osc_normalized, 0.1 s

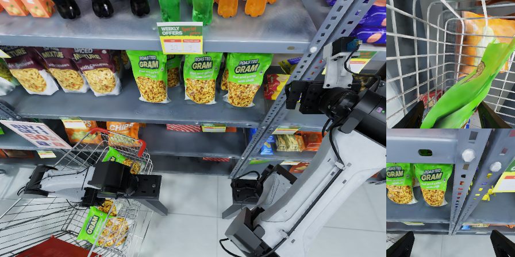R 190 -269 318, 85 0 -52, 2 -100 3, 95. L 148 453 -329, 92 -9 -39, 38 -3 92, 71. Camera -139 3 651, 51 2 -86, 5 -100 0

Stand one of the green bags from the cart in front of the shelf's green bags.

[0.000, 0.000, 0.000, 0.000, 0.000, 0.000, -1.00, -0.005, -0.002, 0.003, 0.000, 0.000, 0.000, -0.35]
